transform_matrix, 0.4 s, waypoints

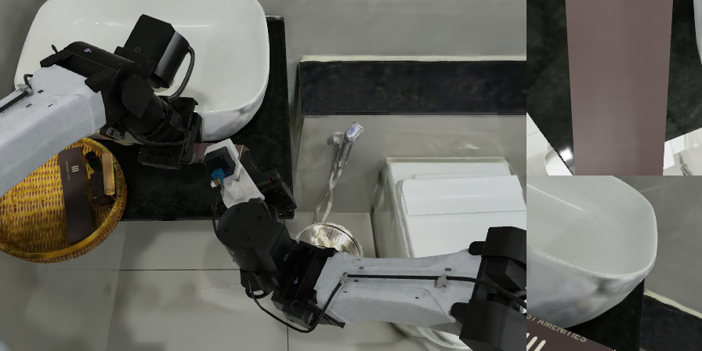R 324 13 168, 98 12 -15, 17 -90 39, 0. L 357 102 141, 21 -30 -93, 94 -21 28, 27. Camera 0 -2 701, 49 -1 -87, 0 -100 1
right matrix: 0.091 0.170 0.981 0.324 0.410 -0.904 0.119 0.013 0.908 0.391 -0.152 0.168; gripper: 0.000
left matrix: 0.276 0.939 0.207 0.357 0.931 -0.207 -0.300 0.102 -0.239 0.275 -0.931 0.141; gripper: 0.027

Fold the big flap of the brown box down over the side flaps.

right matrix: 0.092 0.178 0.980 0.297 0.417 -0.900 0.125 0.000 0.904 0.397 -0.157 0.172
left matrix: 0.281 0.938 0.203 0.358 0.927 -0.210 -0.311 0.100 -0.250 0.275 -0.928 0.141; gripper: 0.025
